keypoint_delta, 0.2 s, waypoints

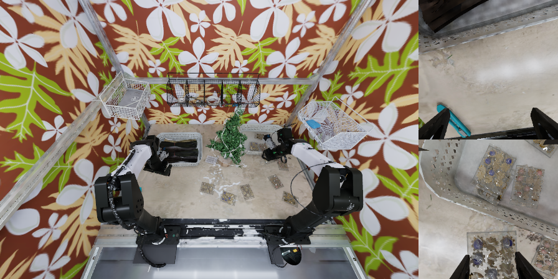R 358 702 443, -14 92 36, 94 1 34, 52. L -272 702 331, -1 100 -1, 97 0 -25, 90. Camera 800, 0 78 63, 100 0 0

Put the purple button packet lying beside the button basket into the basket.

R506489536519502507489502489 L500500500504500499496500501
